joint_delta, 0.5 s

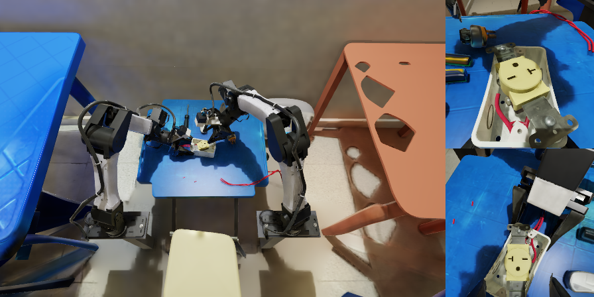R joints 28 121 95 -56 -43 -77, 329 -10 108, -22 65 -72, 95 31 -1, 52. L joints -16 126 65 -14 67 73, 328 58 21, -15 -91 -39, -99 15 1, 59. Camera -183 -48 906, 49 -2 -87, -1 -100 2

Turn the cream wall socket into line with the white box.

R512505469547498519499 L499503497507499498490
